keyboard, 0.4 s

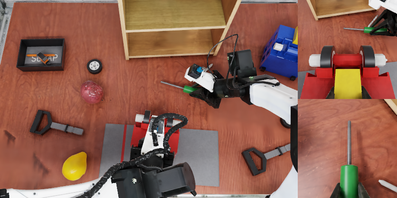R 148 814 356, -67 71 23, 35 2 94, 22. L 19 708 175, 13 61 78, 99 0 -16, 30. Camera 855, 0 93 37, 100 0 0

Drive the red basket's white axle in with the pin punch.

R> d33 r14 s30 q2 x22 L> x30
